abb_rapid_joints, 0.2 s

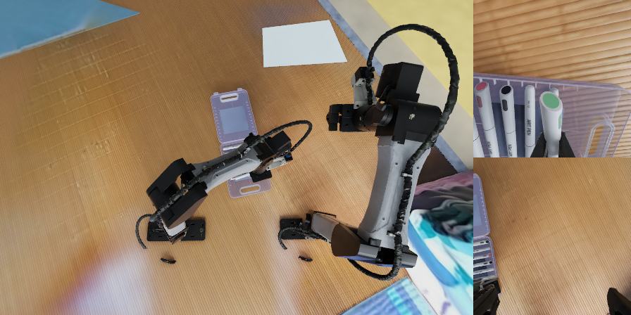R joints -12 77 98 -83 -5 -12, 279 -277 300, 47 -1 -88, 0 -100 1, 93. L joints -55 105 74 -54 0 19, 199 -55 51, 5 -6 -100, -96 -28 -3, 11. Camera -14 19 878, 30 0 -95, -1 -100 0
T_ROB_R: MoveAbsJ [-12.3,77.4,97.9,-82.9,-5.2,-11.5], vmax, fine, tool0;
T_ROB_R: g_MoveTo 93.2;
T_ROB_L: MoveAbsJ [-55.4,105.0,73.5,-54.1,-0.4,18.7], vmax, fine, tool0;
T_ROB_L: g_MoveTo 11.4;

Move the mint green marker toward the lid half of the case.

T_ROB_L: MoveAbsJ [-49.5,108.0,78.1,-55.2,-0.5,22.1], vmax, fine, tool0;
T_ROB_L: g_MoveTo 5.5;
